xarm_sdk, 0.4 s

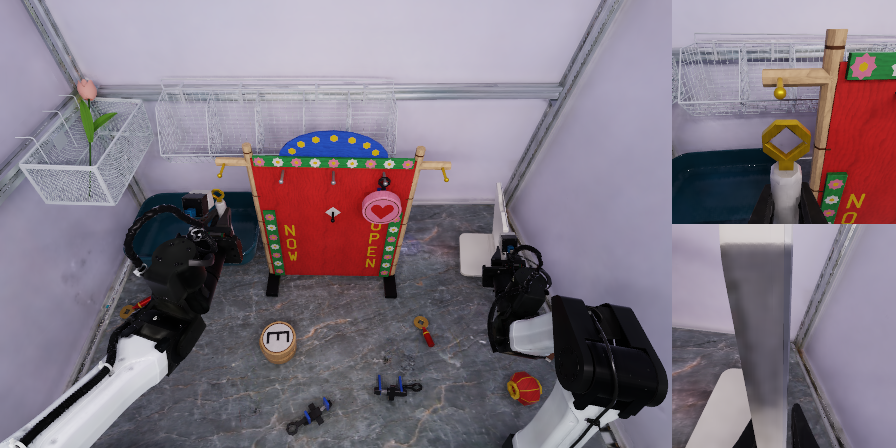R 450 -416 142, 96 -26 -9, -23 -94 27, 14. L 404 208 332, 100 -6 -1, -7 -100 -1, 17. Camera -57 18 817, 66 -4 -75, -3 -100 2
right.set_servo_cartesian([450.2, -415.7, 141.8, 109.2, -73.2, 56.5])
right.set_gripper_position(134)
left.set_servo_cartesian([404.1, 208.1, 332.3, -142.8, -89.1, -40.9])
left.set_gripper_position(157)

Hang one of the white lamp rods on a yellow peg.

right.set_servo_cartesian([450.2, -415.7, 142.1, 109.6, -73.2, 56.1])
right.set_gripper_position(0)
left.set_servo_cartesian([419.6, 211.6, 339.6, -202.4, -89.8, 19.6])
left.set_gripper_position(14)
